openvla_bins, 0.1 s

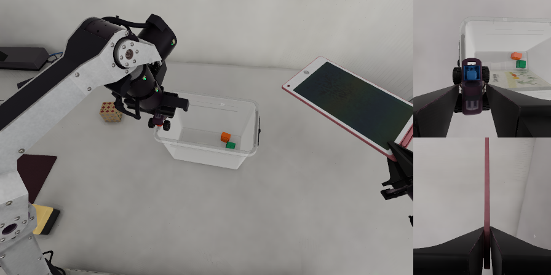R 386 20 406, -22 -84 50, -1 52 86, 6. L -118 -64 498, 4 24 97, 98 19 -9, 37. Camera 635, 0 -51 -86

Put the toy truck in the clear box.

128 128 128 128 128 128 0 133 129 131 127 128 129 0
